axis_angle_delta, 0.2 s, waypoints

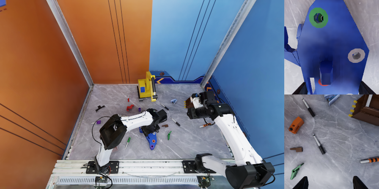R 269 -274 218, 47 6 -88, 14 -99 0, 61. L 214 0 55, 6 3 -100, 50 -87 0, 70. Camera -128 55 874, 65 0 -76, 0 -100 0

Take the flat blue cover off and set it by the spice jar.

right position: 0.0 0.0 0.0; rotation: -0.34 0.02 -0.94 0.6; gripper: 6.1
left position: -0.1 0.3 1.1; rotation: -0.29 0.96 -0.03 3.4; gripper: 2.9
